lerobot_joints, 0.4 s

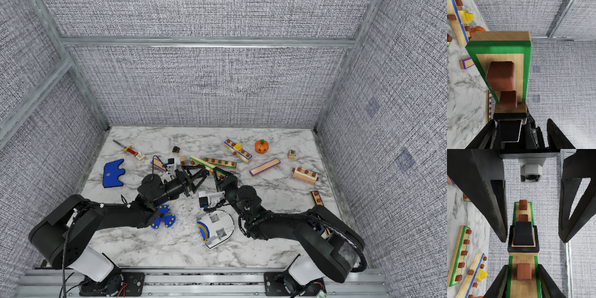R joints 43 85 26 58 9 -91, 321 -38 192, 82 57 -2, 1 2 100, 31. L joints -34 91 30 62 22 -90, 317 10 202, 56 -83 3, -2 2 100, 55. Camera -128 -60 869, 64 -1 -77, 0 -100 1
{"right_j1.pos": 43.3, "right_j2.pos": 84.5, "right_j3.pos": 26.0, "right_j4.pos": 58.3, "right_j5.pos": 8.7, "right_j6.pos": -90.5, "right_grip.pos": 33, "left_j1.pos": -34.0, "left_j2.pos": 90.7, "left_j3.pos": 30.4, "left_j4.pos": 62.3, "left_j5.pos": 21.8, "left_j6.pos": -90.2, "left_grip.pos": 59}

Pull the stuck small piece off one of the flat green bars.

{"right_j1.pos": 43.3, "right_j2.pos": 84.5, "right_j3.pos": 26.0, "right_j4.pos": 58.3, "right_j5.pos": 8.7, "right_j6.pos": -90.4, "right_grip.pos": 0, "left_j1.pos": -34.8, "left_j2.pos": 92.9, "left_j3.pos": 31.3, "left_j4.pos": 62.4, "left_j5.pos": 20.3, "left_j6.pos": -90.0, "left_grip.pos": 58}
